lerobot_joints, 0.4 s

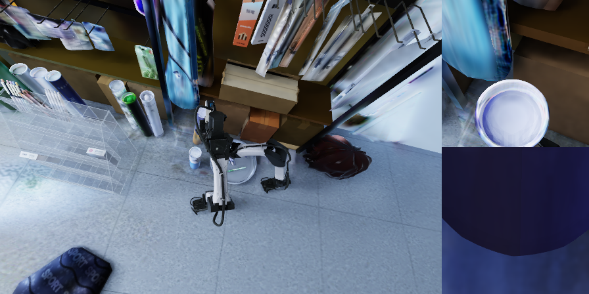R joints 52 115 69 44 22 0, 404 185 226, 86 51 -3, 51 -86 1, 66. L joints -9 75 105 -60 -3 -3, 340 184 440, 87 -8 -49, -9 -100 1, 0. Camera -112 366 1193, 35 -24 -91, -29 -95 14
{"right_j1.pos": 51.7, "right_j2.pos": 115.2, "right_j3.pos": 68.5, "right_j4.pos": 44.4, "right_j5.pos": 21.7, "right_j6.pos": 0.0, "right_grip.pos": 71, "left_j1.pos": -9.4, "left_j2.pos": 74.9, "left_j3.pos": 105.0, "left_j4.pos": -60.1, "left_j5.pos": -3.0, "left_j6.pos": -2.5, "left_grip.pos": 0}

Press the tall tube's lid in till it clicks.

{"right_j1.pos": 51.7, "right_j2.pos": 115.2, "right_j3.pos": 68.5, "right_j4.pos": 44.4, "right_j5.pos": 21.7, "right_j6.pos": 0.0, "right_grip.pos": 49, "left_j1.pos": -10.5, "left_j2.pos": 69.3, "left_j3.pos": 99.4, "left_j4.pos": -57.2, "left_j5.pos": -4.4, "left_j6.pos": -2.2, "left_grip.pos": 0}
